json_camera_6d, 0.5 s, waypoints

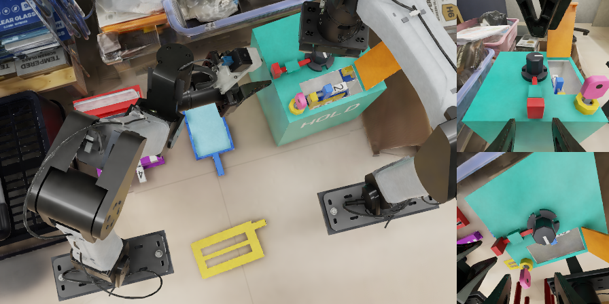R 152 -170 859, -7 20 98, 99 12 5, 46. L 57 -139 925, 90 -28 34, 35 92 -16, 40. Camera 1157, 0 -17 -99
{"right": {"position": [0.152, -0.170, 0.859], "rotation": [0.105, -0.972, 0.209, 0.992, 0.117, 0.047], "gripper": 0.046}, "left": {"position": [0.057, -0.139, 0.925], "rotation": [0.264, -0.264, -0.928, 0.347, 0.924, -0.164], "gripper": 0.040}}

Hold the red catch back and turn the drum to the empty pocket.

{"right": {"position": [0.166, -0.186, 0.880], "rotation": [0.419, -0.895, 0.153, 0.908, 0.412, -0.074], "gripper": 0.047}, "left": {"position": [0.056, -0.138, 0.925], "rotation": [0.264, -0.265, -0.927, 0.349, 0.923, -0.164], "gripper": 0.040}}
